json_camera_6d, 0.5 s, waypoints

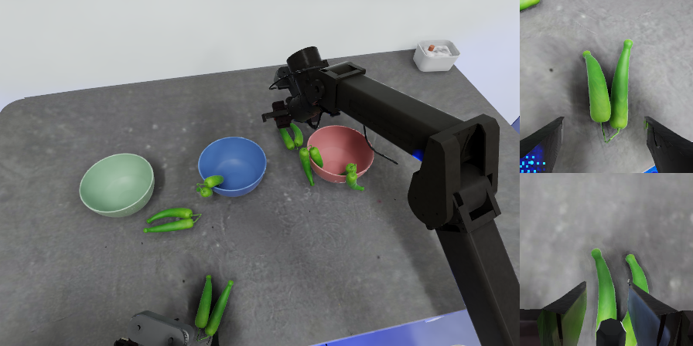R 68 -131 761, -26 8 96, 94 -22 27, 32. L -104 253 491, 18 -8 98, 96 23 -16, 63. Camera 607, 0 -58 -81
{"right": {"position": [0.068, -0.131, 0.761], "rotation": [-0.232, -0.972, 0.020, 0.939, -0.219, 0.267], "gripper": 0.032}, "left": {"position": [-0.104, 0.253, 0.491], "rotation": [0.214, -0.969, -0.123, 0.959, 0.233, -0.160], "gripper": 0.063}}

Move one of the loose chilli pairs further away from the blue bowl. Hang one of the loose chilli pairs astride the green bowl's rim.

{"right": {"position": [0.059, -0.122, 0.802], "rotation": [-0.230, -0.973, 0.018, 0.939, -0.217, 0.267], "gripper": 0.031}, "left": {"position": [-0.092, 0.257, 0.533], "rotation": [0.208, -0.971, -0.121, 0.962, 0.226, -0.155], "gripper": 0.062}}
